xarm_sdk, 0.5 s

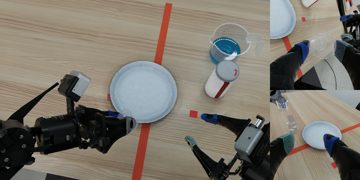R 202 -103 158, 50 85 -17, 86 -50 3, 45. L 195 36 169, 43 -79 -43, -36 -59 73, 37. Camera 57 -6 656, 38 6 -92, 15 -99 0
right.set_servo_cartesian([202.3, -102.5, 157.9, 170.6, -79.8, 69.1])
right.set_gripper_position(413)
left.set_servo_cartesian([194.6, 36.2, 168.7, 120.8, -32.3, 10.6])
left.set_gripper_position(341)

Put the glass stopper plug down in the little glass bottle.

right.set_servo_cartesian([205.4, -143.4, 159.7, 179.5, -71.6, 55.6])
right.set_gripper_position(426)
left.set_servo_cartesian([190.0, 60.7, 157.2, 136.4, -35.9, 0.7])
left.set_gripper_position(225)
